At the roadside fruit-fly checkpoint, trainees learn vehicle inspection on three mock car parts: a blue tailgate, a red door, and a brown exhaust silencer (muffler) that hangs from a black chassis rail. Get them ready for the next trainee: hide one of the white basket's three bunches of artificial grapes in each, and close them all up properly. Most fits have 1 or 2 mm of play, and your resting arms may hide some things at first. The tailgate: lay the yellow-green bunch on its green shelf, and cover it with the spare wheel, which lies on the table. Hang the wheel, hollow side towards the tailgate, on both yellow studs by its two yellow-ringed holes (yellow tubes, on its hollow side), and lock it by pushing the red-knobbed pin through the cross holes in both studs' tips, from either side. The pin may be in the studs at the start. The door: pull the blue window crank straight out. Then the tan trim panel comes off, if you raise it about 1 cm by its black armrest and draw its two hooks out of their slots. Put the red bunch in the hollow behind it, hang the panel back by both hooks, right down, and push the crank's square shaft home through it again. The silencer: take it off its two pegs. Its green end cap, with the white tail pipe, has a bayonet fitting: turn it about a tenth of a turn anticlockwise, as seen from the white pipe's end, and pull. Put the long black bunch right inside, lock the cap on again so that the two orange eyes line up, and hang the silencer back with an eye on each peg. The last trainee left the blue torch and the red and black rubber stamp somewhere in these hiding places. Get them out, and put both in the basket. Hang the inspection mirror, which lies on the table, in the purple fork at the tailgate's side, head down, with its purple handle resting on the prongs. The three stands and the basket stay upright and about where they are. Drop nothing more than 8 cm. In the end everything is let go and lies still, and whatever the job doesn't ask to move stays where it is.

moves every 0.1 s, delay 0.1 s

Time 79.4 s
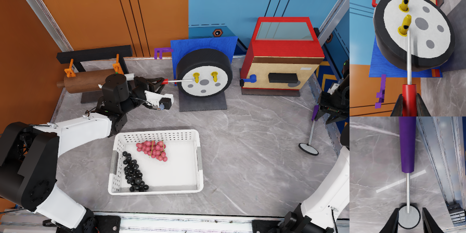C560 R621667338496599484588496453034 L481639367566523572500595469018

L502499501
hold
L500503500
L500503500
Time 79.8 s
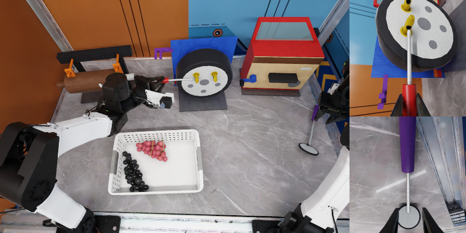C560 R621667338496599484588496453034 L482638368566523572500595469018

L500502500
hold
hold
L502501500
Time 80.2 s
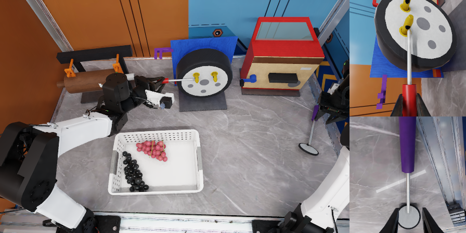C560 R621667338496599484588496453034 L482638367566523572500595469018

L503500500
L503500500
hold
hold
hold
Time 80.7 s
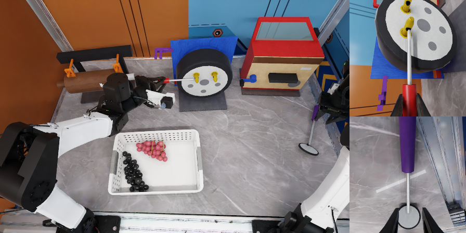C560 R621667338496599484588496453034 L482638367566523572500595469018

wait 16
L502501500
L504501501
L504501500
hold
hold
hold
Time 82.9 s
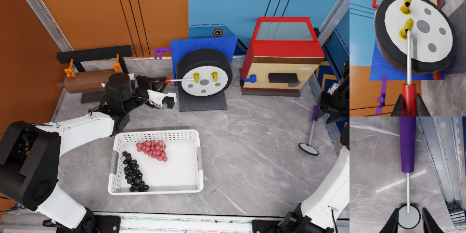C560 R621667338496599484588496453034 L483638368566523572500595469018

hold
L502501500
L505503500
L508504500
L507504500
L507505500
L507505500
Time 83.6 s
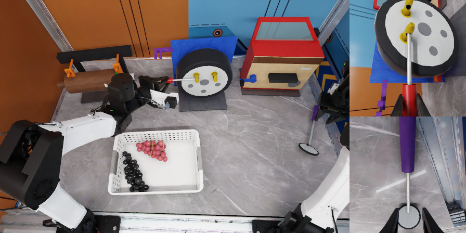C560 R621667338496599484588496453034 L486638368566522572501595470018

L507505500
L508505500
L508505500
L507505500
